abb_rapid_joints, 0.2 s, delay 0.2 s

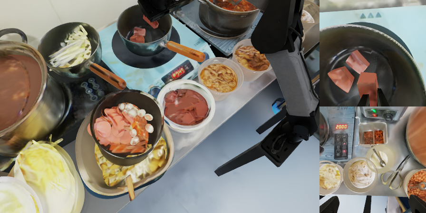R joints -13 75 98 -85 -6 -12, 267 -270 314, 46 2 -89, 1 -100 -1, 92. L joints 13 135 137 -65 8 13, 548 330 158, 44 -3 -90, -5 -100 1, 10. Camera 111 665 591, 34 -29 -89, -64 -76 0
T_ROB_R: MoveAbsJ [-12.7,75.4,97.6,-85.1,-6.0,-11.9], vmax, fine, tool0;
T_ROB_R: g_MoveTo 91.9;
T_ROB_L: MoveAbsJ [12.6,135.3,136.7,-65.4,7.6,13.1], vmax, fine, tool0;
T_ROB_L: g_MoveTo 10.2;

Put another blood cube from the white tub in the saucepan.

T_ROB_R: g_MoveTo 92.0;
T_ROB_L: MoveAbsJ [11.9,138.2,136.8,-62.5,6.5,12.0], vmax, fine, tool0;
T_ROB_L: g_MoveTo 8.5;
